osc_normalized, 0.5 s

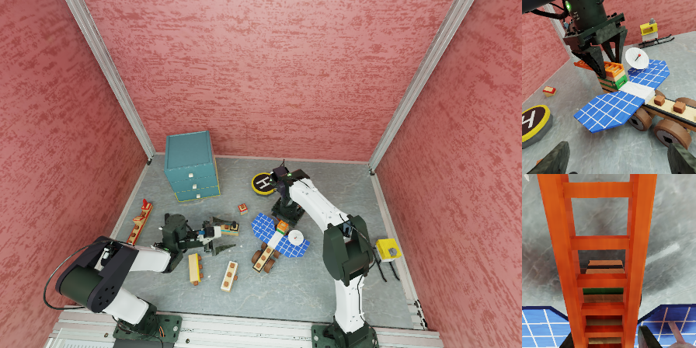R 342 -121 107, -3 1 -100, -51 -86 1, 45. L 271 73 135, 27 -95 -14, -93 -22 -29, 77. Camera -78 -48 896, 63 3 -77, 6 -100 1

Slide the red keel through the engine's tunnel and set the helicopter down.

[0.003, -0.002, 0.003, 0.000, 0.000, 0.000, 0.05, 0.000, 0.000, 0.000, 0.000, 0.000, 0.000, -0.65]
